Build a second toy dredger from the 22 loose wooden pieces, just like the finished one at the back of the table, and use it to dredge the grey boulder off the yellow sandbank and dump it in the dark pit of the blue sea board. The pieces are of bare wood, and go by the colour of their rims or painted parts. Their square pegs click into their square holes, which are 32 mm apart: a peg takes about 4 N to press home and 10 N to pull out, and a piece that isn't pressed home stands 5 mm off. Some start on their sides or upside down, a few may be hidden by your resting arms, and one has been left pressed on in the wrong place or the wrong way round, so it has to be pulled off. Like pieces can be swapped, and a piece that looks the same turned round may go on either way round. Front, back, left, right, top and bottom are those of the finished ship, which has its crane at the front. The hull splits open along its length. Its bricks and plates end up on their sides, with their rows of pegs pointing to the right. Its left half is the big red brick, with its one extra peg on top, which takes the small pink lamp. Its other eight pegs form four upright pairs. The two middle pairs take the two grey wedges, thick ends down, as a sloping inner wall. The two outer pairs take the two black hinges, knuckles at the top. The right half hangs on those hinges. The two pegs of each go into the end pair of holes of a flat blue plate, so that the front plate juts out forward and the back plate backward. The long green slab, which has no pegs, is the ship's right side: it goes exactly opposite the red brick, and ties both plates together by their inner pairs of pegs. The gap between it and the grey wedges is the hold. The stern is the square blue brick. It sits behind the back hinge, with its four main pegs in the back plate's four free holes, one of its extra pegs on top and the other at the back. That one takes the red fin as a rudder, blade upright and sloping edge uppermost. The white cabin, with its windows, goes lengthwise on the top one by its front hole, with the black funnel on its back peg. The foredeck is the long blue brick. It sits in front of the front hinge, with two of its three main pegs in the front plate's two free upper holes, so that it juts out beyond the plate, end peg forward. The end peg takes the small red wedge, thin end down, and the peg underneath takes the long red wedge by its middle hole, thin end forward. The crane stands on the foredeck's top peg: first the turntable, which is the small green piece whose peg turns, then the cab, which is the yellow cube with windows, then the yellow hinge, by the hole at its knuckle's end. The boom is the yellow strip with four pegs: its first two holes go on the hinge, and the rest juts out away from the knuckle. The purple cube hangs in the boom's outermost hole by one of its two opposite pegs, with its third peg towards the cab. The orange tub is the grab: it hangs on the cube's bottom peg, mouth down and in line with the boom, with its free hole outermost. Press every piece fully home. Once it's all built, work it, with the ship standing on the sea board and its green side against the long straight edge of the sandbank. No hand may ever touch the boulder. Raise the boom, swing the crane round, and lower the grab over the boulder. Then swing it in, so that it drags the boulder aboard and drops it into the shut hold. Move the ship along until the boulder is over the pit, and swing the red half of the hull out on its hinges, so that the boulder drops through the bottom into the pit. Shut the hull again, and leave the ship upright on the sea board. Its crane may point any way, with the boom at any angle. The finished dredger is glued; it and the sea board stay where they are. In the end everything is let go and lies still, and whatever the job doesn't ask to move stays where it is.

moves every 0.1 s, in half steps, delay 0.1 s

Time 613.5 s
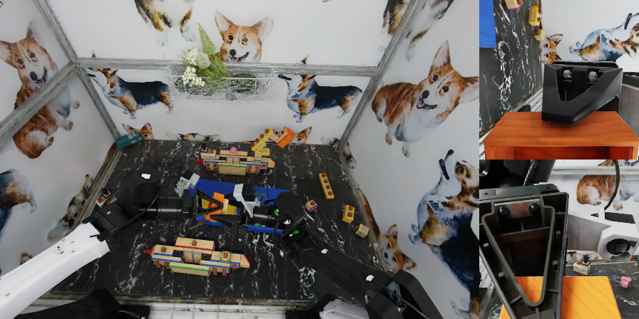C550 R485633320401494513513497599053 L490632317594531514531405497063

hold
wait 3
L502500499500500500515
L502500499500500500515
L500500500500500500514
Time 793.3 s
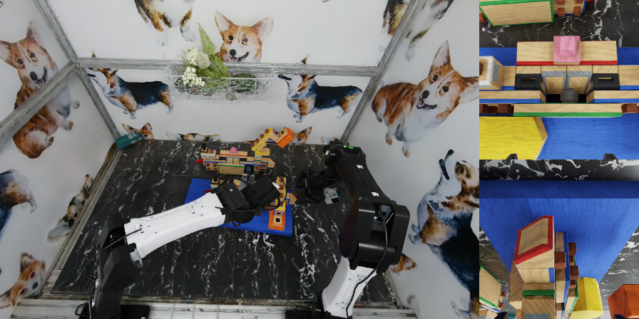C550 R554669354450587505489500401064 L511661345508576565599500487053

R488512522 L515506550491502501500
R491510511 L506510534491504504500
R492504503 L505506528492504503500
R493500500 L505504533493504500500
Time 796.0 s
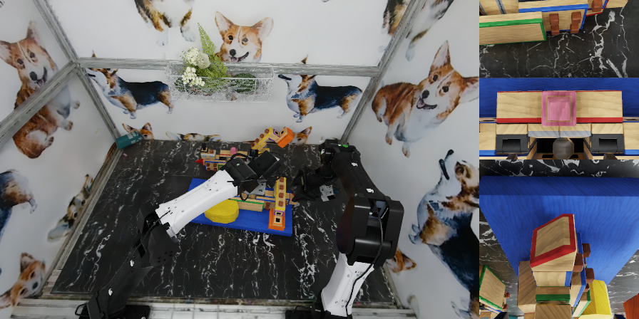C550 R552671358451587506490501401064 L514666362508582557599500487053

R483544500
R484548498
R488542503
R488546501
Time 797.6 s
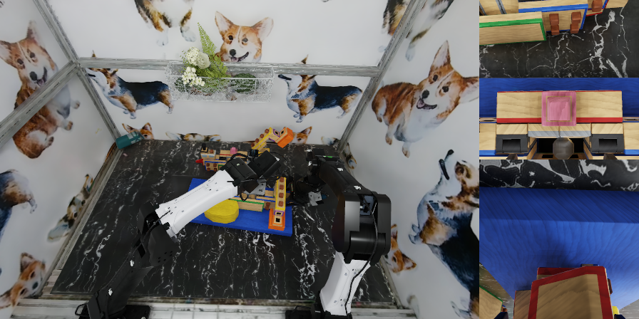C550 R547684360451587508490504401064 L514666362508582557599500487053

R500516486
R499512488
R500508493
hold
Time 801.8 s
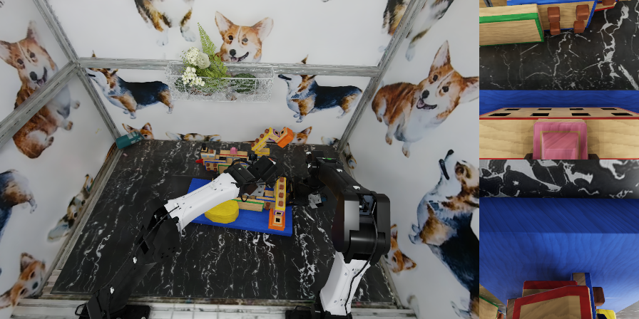C550 R546686358451587506490501401043 L515678367508582557599500487032

L502500499500500500470
L502500499500500500470
L502500499500500500470
L501496497508500497490
L501494497517500496490
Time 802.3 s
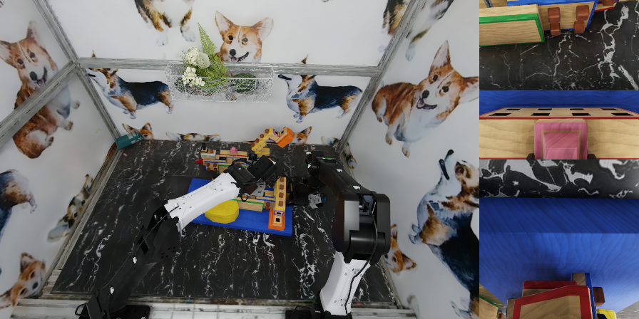C550 R546686358451587506490501401043 L515678367508582557599500487030

L497492495533500495490
L497486495545498496490
L496484493551496497490
L497484495550496495490
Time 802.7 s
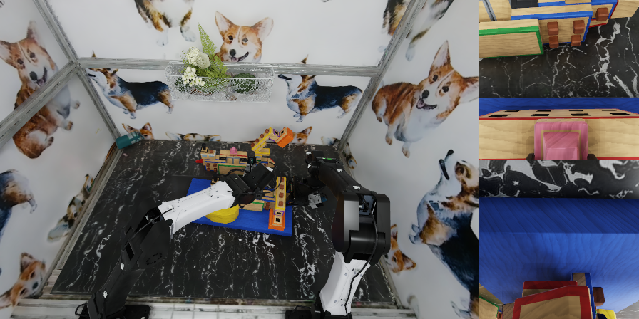C550 R546686358451587506490501401043 L515677367511572569599498486030

L497488495541496496490
L495490496532496498490
L497492499519496499490
L496494501512498499490
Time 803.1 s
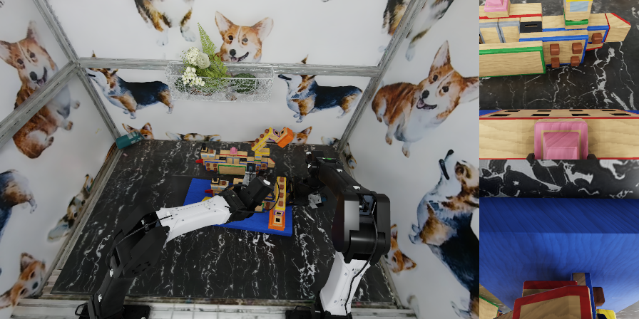C550 R546686358451587506490501401043 L515676366512557581599499486030

L497496502507498500490
L497496502507498500490
L497496502
L497496502
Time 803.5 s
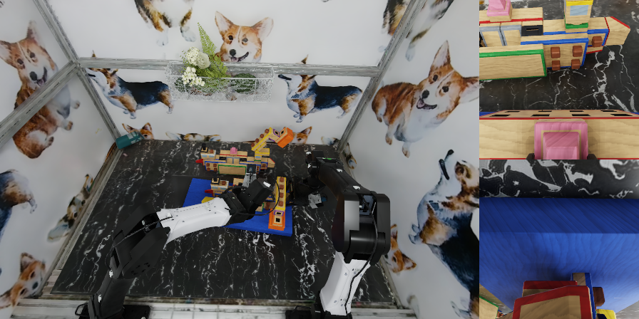C550 R546686358451587506490501401043 L515676366512556582599499486030

L497496502
L497496502
L497496502
L497496502
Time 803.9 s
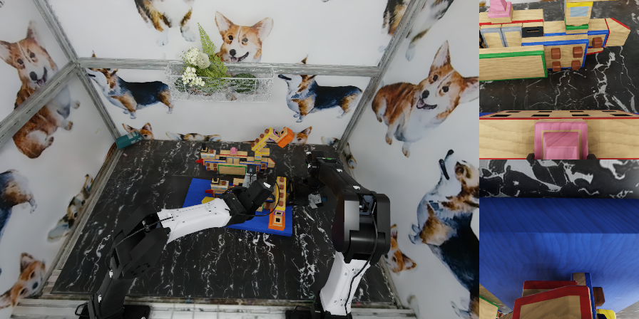C550 R546686358451587506490501401043 L515676366511555583599500487030

L497496502
L499500506486500500490
L498504508471500503490
L504508509450502505490
L503514512438502505490
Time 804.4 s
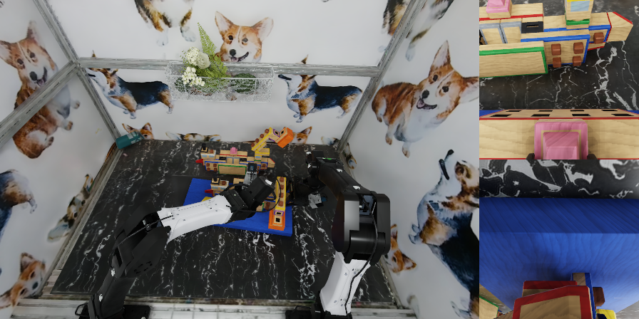C550 R546686358451587506489501401043 L515676366510561579599501487030

L503514508440500504490
L498514501445498504490
R496500498 L495512496460498501490
R496500498 L496508493468496500490
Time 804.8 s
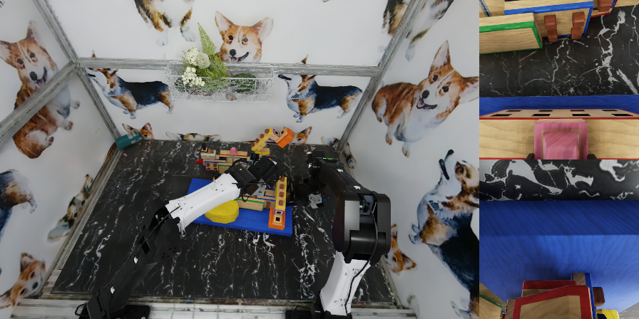C550 R547686359451587507488501401043 L516678368507582557599502485030

R496498498 L494506492480496499490
R496498498 L494504492486496500490
R496500498 L494504492490498500490
R496500498 L496502491492498498490
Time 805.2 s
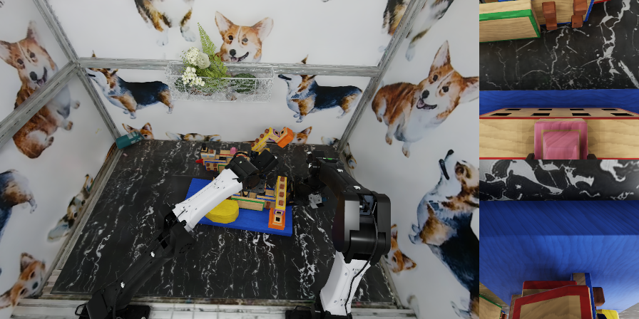C550 R547686359451587507488501401043 L516678369507586550599501485030

R496500498 L494502492493498500490
L497504492493498500490
L498502494494498499490
L498502494
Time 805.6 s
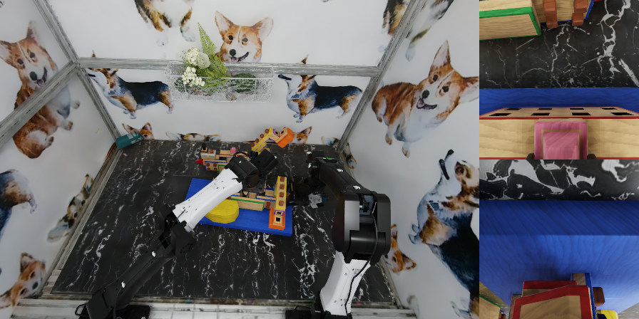C550 R547686359451587507489501401043 L515678368507587549599500486030

L497502495
L497502495
L497502495
L498502497
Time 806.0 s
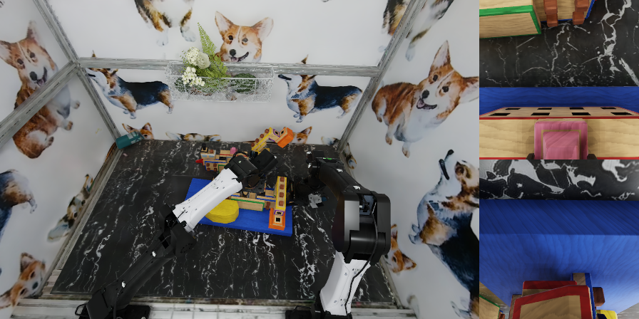C550 R547686359451587507489502401043 L515678368507587549599500486030

hold
hold
hold
R500500500500500500523 L499502498498500501524
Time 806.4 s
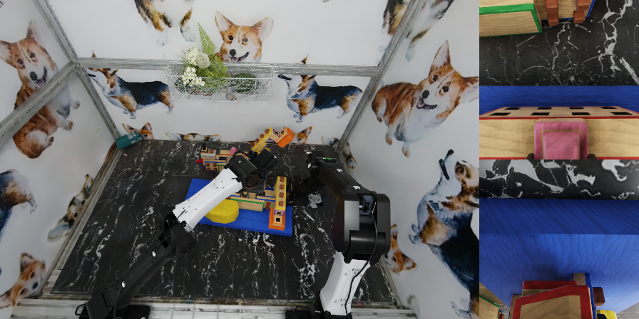C550 R547686358451587506490502401043 L515678368507587548599499486030

R500500500500500500523 L500502500500500500524
R511474498500500500521 L496474483500500500521
R528444505 L497442473
R543412503504506499500 L497412442508500497500
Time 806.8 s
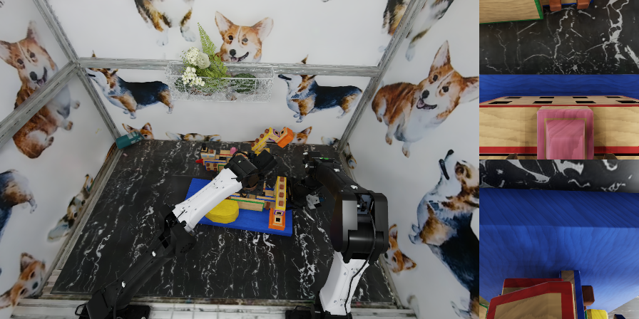C550 R545685356450587502494499400064 L514679365506590544599500487053

R554390497504508499500 L496384416509500496500
R547398473504508499500 L495380400513502494500
R536410457504508499500 L493386408519502489500
R526424449504506499500 L500404442525500483500
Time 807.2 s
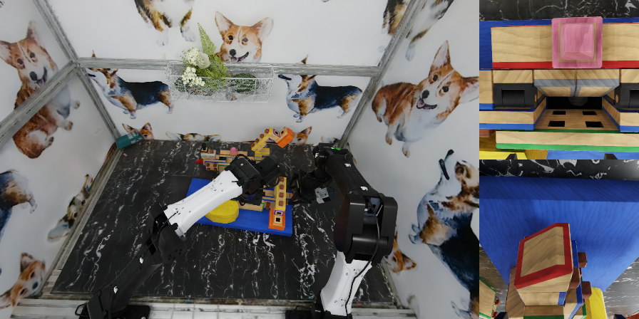C550 R550674356450587502493499400064 L510672349500593537599505486053

R520442458504506499500 L497436471523496484500
R516464467504506499500 L495460482521496488500
R518476476504508499500 L492466488519496489500
R516478484506508498500 L496458493521498488500
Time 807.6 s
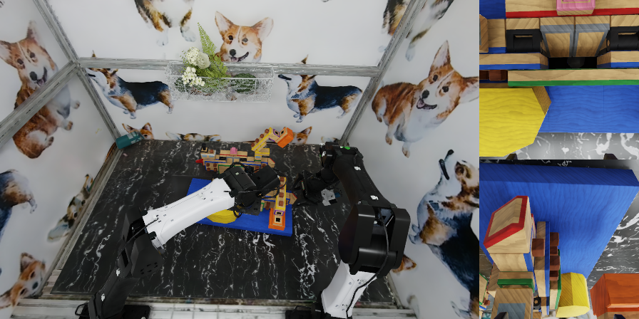C550 R550667349450587501494498400064 L507668340502592539599504486053

R518474490508508497500 L501448494523500487500
R518476495509508499500 L507446500523500487500
R518478498508508497500 L504450502521500488500
R519480499508508497500 L502456503519500489500
